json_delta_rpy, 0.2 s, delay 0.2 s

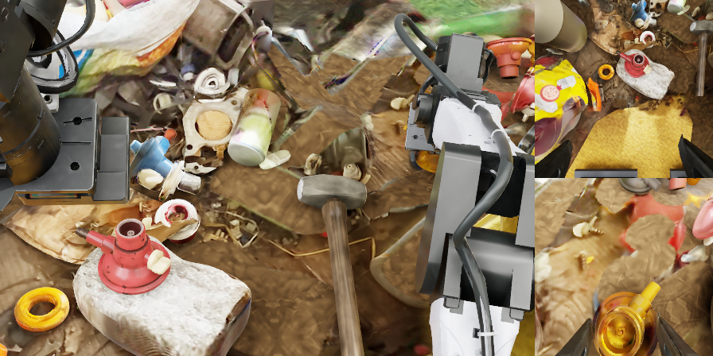R 646 -356 84, 66 -30 -69, -31 -94 12, 55. L 276 113 348, 48 -1 -88, 0 -100 1, 92. Camera -125 -2 735, 72 -10 -69, -7 -100 6

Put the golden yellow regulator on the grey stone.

{"right": {"position": {"x": 0.3, "y": 0.0, "z": 3.6}, "grip": 0.15}}
